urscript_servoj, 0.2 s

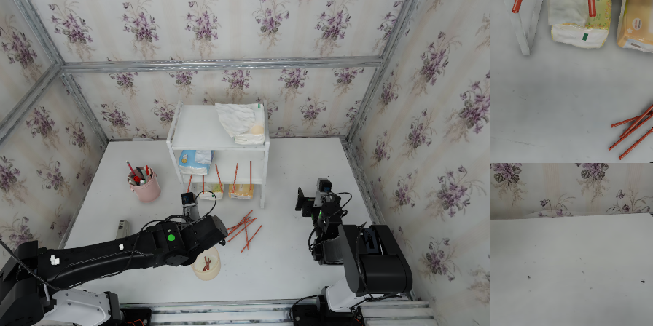R joints -1 89 13 65 0 2, 367 -313 126, 98 -3 -19, -4 -100 -4, 93. L joints -65 82 59 -42 -41 -63, 231 67 167, 73 0 -68, 9 -99 9, 80. Camera -128 -65 875, 64 -1 -77, -2 -100 0
servoj([-0.0219, 1.5584, 0.2219, 1.1355, 0.0022, 0.0405]) # right
rq_move(0) # right
servoj([-1.1373, 1.4264, 1.0223, -0.7397, -0.7168, -1.1033]) # left
rq_move(36) # left

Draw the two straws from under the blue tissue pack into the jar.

servoj([-1.1128, 1.3630, 0.7554, -0.0799, -0.9764, -0.6521]) # left
rq_move(34) # left
